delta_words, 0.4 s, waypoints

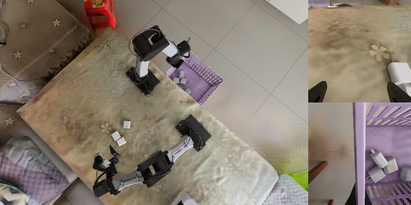R 148 1039 428, 21 97 9, 73 -10 -67, 4. L -284 931 -137, -49 44 75, 84 -2 55, 92. Camera 987, 0 99 15, 100 0 0

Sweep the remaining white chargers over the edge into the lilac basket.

R right 0 tipnear 1 tipright 1 close 4 L left 3 up 3 near 2 tipaway 2 cw 1 tipleft 1 open 1
